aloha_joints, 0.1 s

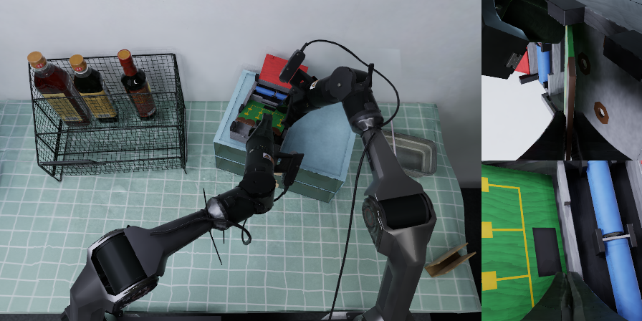R joints 9 120 -114 27 64 -56, 490 -109 200, 29 47 -83, 86 -51 2, 0. L joints -57 115 -93 69 47 7, 418 -54 231, 89 -6 -44, -43 18 -89, 2. Camera -1 1 937, 43 -1 -90, 0 -100 1
[-0.997, 2.004, -1.614, 1.198, 0.829, 0.115, 0.02, 0.164, 2.094, -1.993, 0.469, 1.123, -0.971, 0.00]

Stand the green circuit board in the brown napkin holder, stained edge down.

[-0.997, 2.005, -1.614, 1.197, 0.828, 0.112, 0.00, 0.154, 2.093, -2.038, 0.461, 1.153, -0.951, 0.00]
